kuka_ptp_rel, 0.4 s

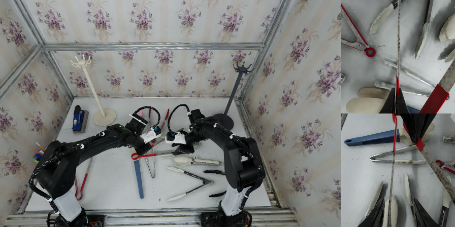R joints 16 102 70 -49 -41 -76, 296 -99 112, -7 67 -74, 99 11 1, 39. L joints -37 102 72 -35 9 20, 316 32 91, 23 -37 -90, -85 -52 -1, 4. Camera -136 -58 891, 65 -2 -76, -2 -100 2

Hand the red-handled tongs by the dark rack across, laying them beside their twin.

R: PTP_REL {A1 -4.91, A2 -1.86, A3 5.98, A4 -11.19, A5 0.23, A6 -4.72}
R: GRIP(40.2)
L: PTP_REL {A1 0.07, A2 -2.27, A3 -2.21, A4 -0.63, A5 -1.28, A6 -3.08}
L: GRIP(0.0)
